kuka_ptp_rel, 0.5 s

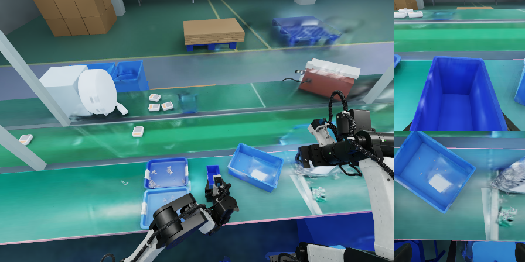R joints -13 76 98 -84 -6 -12, 272 -354 316, 47 0 -88, 2 -100 0, 94. L joints -63 133 59 54 -62 -18, 347 -38 47, 99 1 -17, 1 -100 0, 62. Camera -54 51 850, 68 -2 -74, -7 -100 -3

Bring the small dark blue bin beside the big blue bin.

R: PTP_REL {A1 -4.41, A2 3.04, A3 -3.01, A4 -1.16, A5 -12.09, A6 23.64}
R: GRIP(81.0)
L: PTP_REL {A1 -0.20, A2 0.17, A3 0.05, A4 0.24, A5 0.15, A6 0.09}
L: GRIP(93.8)
